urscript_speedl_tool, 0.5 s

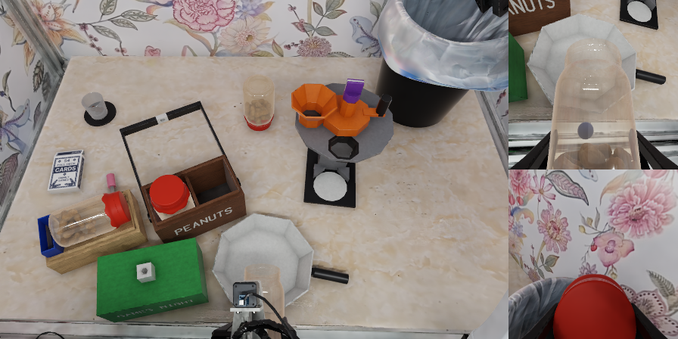R 361 333 588, -44 11 89, 73 -54 42, 65. L -3 604 73, 13 74 66, 99 -16 -2, 71. Camera 710, -2 86 51, 100 2 0

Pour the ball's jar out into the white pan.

speedl(in_tool([0.000, 0.000, 0.001, 0.01, 0.00, 0.00]), a=5) # right
rq_move(19) # right
speedl(in_tool([0.049, 0.036, -0.008, 0.19, -0.61, -0.32]), a=5) # left
rq_move(176) # left
